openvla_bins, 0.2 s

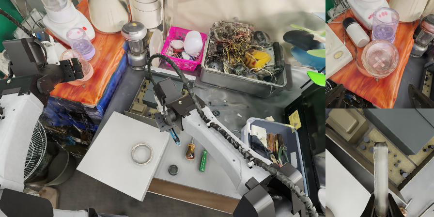R 15 48 640, -15 19 97, 90 -37 21, 19. L -336 -141 570, -17 -42 89, 98 -20 9, 93. Camera 699, 1 -51 -86

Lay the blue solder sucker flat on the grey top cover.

106 132 126 128 118 110 0 128 128 128 128 128 128 255
